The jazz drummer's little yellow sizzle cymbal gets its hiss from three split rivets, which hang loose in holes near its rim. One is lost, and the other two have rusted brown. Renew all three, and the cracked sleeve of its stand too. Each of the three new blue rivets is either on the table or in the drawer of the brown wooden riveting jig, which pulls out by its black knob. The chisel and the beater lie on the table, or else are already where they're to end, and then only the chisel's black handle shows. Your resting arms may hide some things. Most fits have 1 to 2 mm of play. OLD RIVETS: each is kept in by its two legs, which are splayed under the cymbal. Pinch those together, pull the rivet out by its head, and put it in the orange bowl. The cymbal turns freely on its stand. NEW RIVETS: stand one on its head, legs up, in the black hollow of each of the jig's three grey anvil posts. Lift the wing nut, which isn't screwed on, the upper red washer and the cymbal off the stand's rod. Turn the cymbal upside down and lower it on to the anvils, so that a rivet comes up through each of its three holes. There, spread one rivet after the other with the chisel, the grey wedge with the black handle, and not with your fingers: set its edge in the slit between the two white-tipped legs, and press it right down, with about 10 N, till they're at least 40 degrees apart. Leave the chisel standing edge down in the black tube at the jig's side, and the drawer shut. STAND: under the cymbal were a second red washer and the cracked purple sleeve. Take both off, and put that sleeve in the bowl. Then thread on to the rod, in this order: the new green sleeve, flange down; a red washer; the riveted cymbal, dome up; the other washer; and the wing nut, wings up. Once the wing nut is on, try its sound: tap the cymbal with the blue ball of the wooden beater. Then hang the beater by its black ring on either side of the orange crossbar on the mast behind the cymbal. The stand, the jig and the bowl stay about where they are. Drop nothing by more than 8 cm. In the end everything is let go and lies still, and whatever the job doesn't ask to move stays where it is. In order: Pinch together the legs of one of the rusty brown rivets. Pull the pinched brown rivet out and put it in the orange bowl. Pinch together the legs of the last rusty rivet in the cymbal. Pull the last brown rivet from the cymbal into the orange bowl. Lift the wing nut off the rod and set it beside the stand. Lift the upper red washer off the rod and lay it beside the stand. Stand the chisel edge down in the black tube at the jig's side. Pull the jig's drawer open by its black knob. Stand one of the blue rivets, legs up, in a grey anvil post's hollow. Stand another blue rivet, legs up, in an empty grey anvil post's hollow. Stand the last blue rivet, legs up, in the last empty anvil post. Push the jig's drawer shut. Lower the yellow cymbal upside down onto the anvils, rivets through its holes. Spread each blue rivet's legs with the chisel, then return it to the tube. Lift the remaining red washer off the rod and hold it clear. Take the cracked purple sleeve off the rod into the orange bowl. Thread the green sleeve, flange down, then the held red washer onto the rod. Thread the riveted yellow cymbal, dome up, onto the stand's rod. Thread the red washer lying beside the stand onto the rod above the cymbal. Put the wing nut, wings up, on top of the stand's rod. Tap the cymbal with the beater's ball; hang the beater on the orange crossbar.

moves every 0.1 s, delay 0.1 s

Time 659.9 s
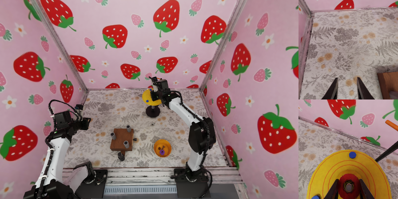C550 R506664403466558574591501542034 L398676355506567574600500492031

R500497499
hold
hold
hold
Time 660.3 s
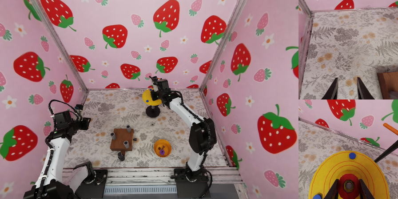C550 R506663403465557574591501542034 L398676355506567574600500492031

hold
R500503500498500499500
R500504500
R500506500
R500507500
R500510500
R500513500
R500515501
R500511501
R500507501
R500506501
